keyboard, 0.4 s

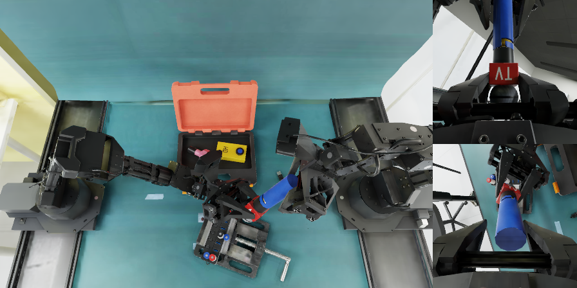R 134 556 138, -46 87 -18, 31 35 89, 55. L 81 639 129, 75 -51 -42, -65 -47 -60, 40. Camera 873, -2 91 42, 100 2 0

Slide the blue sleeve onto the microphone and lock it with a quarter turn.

R> d14 r28 w5 L> d2 r1 s1 x40
